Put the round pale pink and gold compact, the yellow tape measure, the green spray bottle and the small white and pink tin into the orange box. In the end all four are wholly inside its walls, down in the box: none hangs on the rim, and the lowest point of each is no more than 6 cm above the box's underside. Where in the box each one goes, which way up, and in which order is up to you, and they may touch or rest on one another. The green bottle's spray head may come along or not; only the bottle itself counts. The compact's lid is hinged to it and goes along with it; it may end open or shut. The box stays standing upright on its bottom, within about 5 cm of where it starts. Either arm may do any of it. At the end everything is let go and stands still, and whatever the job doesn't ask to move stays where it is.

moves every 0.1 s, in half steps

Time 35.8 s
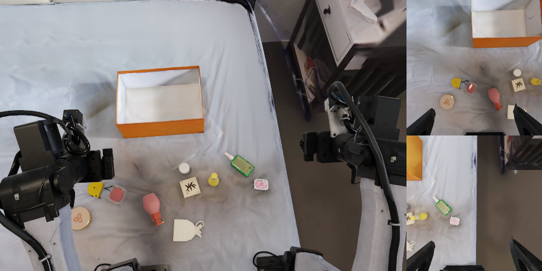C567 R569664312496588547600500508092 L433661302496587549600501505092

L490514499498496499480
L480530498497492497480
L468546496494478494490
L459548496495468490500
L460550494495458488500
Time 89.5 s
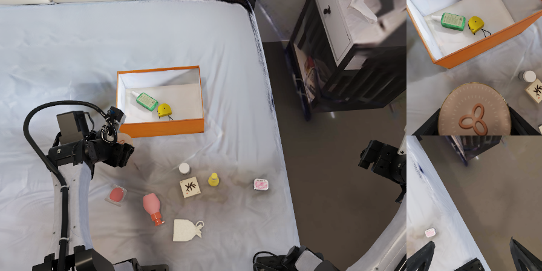C567 R604664300520588543590500457092 L439699324524585546592495460073

L534468588513518500490
L537468586513518500490
L542468588513520498490
L543468586513520498490
L545470587514522496490
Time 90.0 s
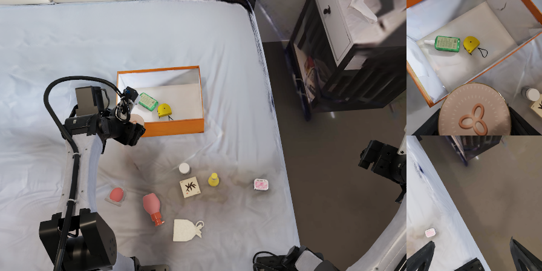C567 R604664300520588543590500457092 L447699342529585544587496450073

L547472585514522494490
L548476582512524493490
L549478580512526493490
L552480578512526493490
L552482578514526494490
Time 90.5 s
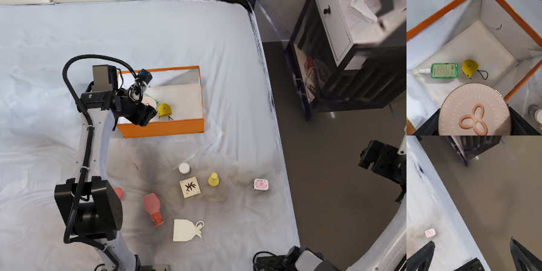C567 R604664300520588543590500457092 L455702358536583543580496440073

L553486574514526494490
L553490574514526494490
L552496570512526493490
L552502570512524493490
L550512563512520493490
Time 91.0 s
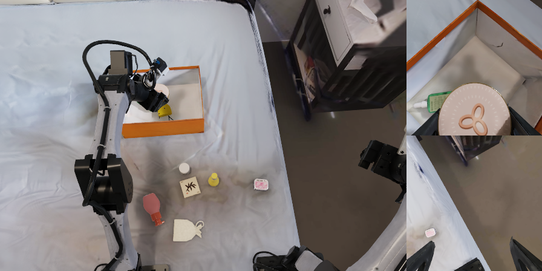C567 R604664300520588543590500457092 L463707372542581540573496432073

L548518556512518493490
L543530544510514495490
L538536541512512495490
L532540533510510495490
L530546526508508494490
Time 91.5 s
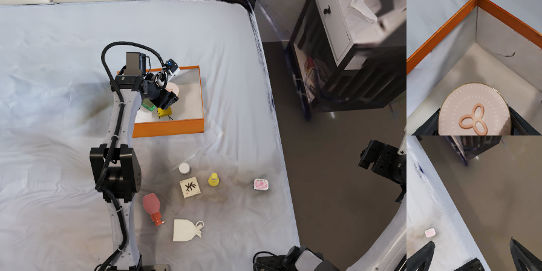C567 R604664300520588543590500457092 L470719381545579541569499427073

L526550518504506495490
L526558510499504496490
L525556508497504495490
L523550507
L519544508
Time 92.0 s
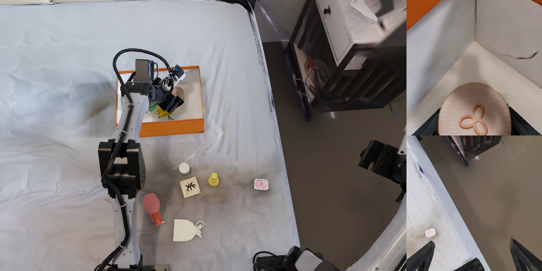C567 R604664300520588543590500457092 L474730384546579541568499426073

L515538507
L515534505
L513530504
L513528504
L511524503
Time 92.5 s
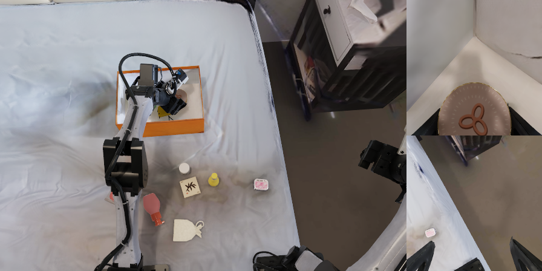C567 R604664300520588543590500457092 L476737385546578541568499426073

L510518503
L507516498
L506522494
L505522491
L503528484
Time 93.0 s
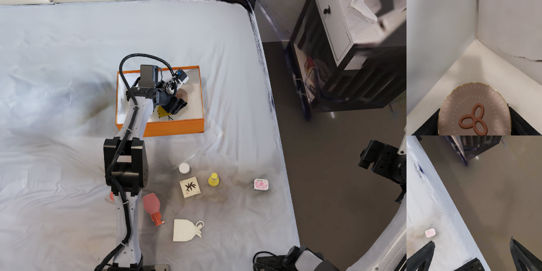C567 R604664300520588543590500457092 L476737387548577543568500426073

L501532482
L501532482493502502490
L501532482493502502490
L501532482493502502490
L501532482491502502490
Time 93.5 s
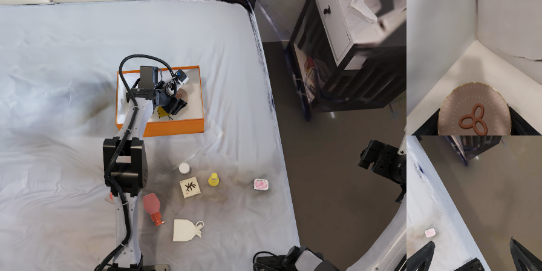C567 R604664300520588543590500457092 L476737387548576544568501426073

L501532482491502502490
L503532482491502502490
L501532482491502502490
L501532482491502502490
L501532482491502502516
L501532482491502502516
L501532482491502502514
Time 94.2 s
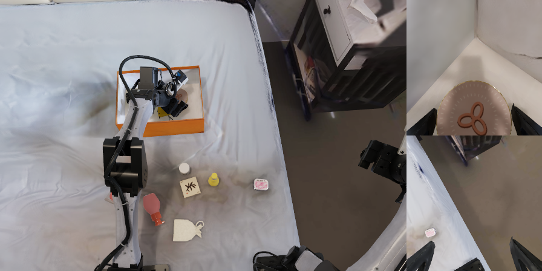C567 R604664300520588543590500457092 L476738386548576544568500427087

L505526485493502502500
L505526485493502502500
L505526485493502502500
L505526485491502502500
L505526485491502502500
L504524487493502502500
L505524485493502502500
L505524485493502502500
L505526485493502502500
L505524485493502502500
L503526484493502502500
L504496495493502502500
L503466503493502502500
L494430505500502500500
L485400508511500499500
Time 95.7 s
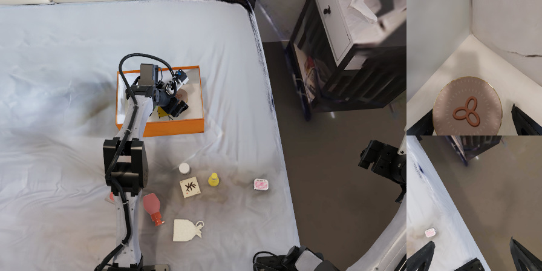C567 R604664300520588543590500457092 L476737384547579539568496427088

L475368499515500498500
L469330491520500498500
L472340502524502497500
L465340498524502497500
L463354485517502499500
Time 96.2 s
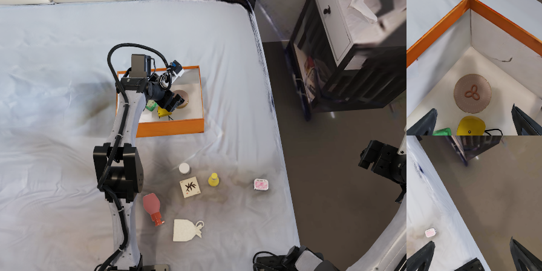C567 R604664300520588543590500457092 L473720380546579540569496427088

L475362474515506500483
L489350474520508502483
L515356465524514505491
L532372457523518507500
L542402444515520511500
